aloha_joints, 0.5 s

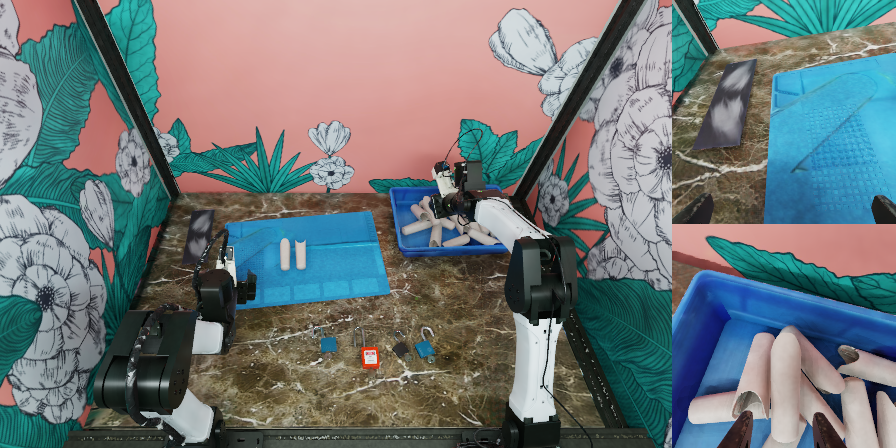R joints 5 130 106 -24 -5 -9, 598 -240 112, 66 15 -74, 26 -96 4, 36. L joints -1 92 22 44 -10 7, 384 329 81, 89 17 -43, 9 -98 -19, 96. Camera -119 64 891, 64 -1 -77, -1 -100 1
[-0.021, 1.599, 0.382, 0.767, -0.183, 0.127, 0.99, 0.081, 2.261, 1.856, -0.420, -0.089, -0.162, 0.37]

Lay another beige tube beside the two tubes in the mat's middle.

[-0.021, 1.599, 0.382, 0.767, -0.183, 0.127, 0.99, 0.050, 2.302, 1.885, -0.445, -0.141, -0.207, 0.36]
